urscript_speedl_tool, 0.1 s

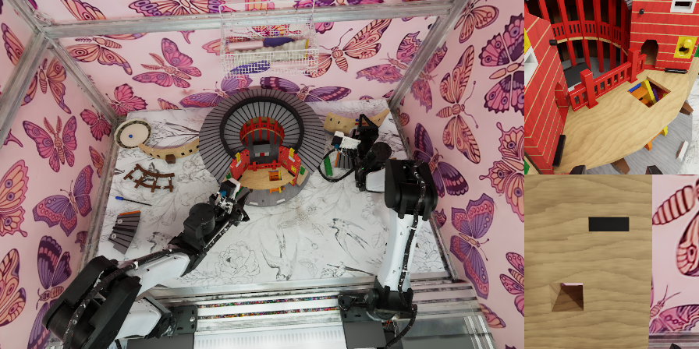R 347 781 592, -4 -3 100, -1 -100 -3, 62. L -70 729 300, 54 27 80, 83 1 -56, 33. Camera 869, -1 90 44, 100 1 0

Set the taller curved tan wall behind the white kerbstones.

speedl(in_tool([-0.003, 0.008, 0.000, -0.04, 0.00, -0.01]), a=5) # right
rq_move(93) # right
speedl(in_tool([0.000, 0.000, 0.000, 0.00, 0.00, 0.00]), a=5) # left
rq_move(163) # left
